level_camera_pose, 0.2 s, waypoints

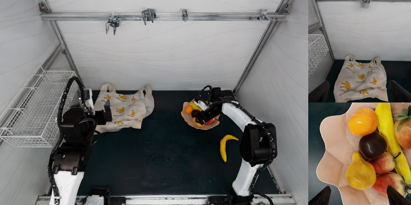R 294 792 563, -18 93 32, 83 -3 55, 86. L -227 494 419, -2 17 98, 100 0 2, 93. Camera 902, 0 76 65, 100 -1 0
R574698391482593532583497555086 L443624355498517598600500502093

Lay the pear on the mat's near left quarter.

R574705394485593535586494552087
